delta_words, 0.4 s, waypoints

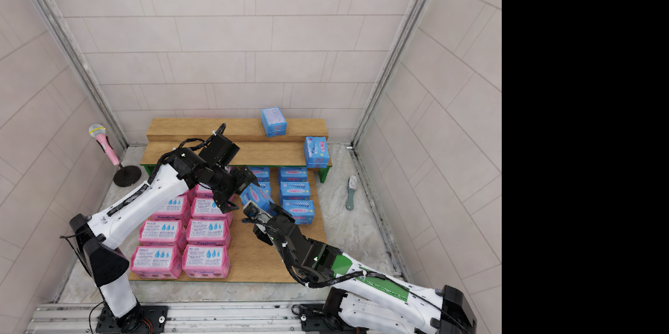R 39 644 357, -32 38 87, -66 56 -49, 57. L -18 605 390, 55 82 15, -68 54 -50, 92. Camera 860, -1 77 64, 100 1 0

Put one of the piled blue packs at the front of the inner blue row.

R up 1 tipaway 0 close 41 L right 17 down 22 away 6 tipaway 0 open 1
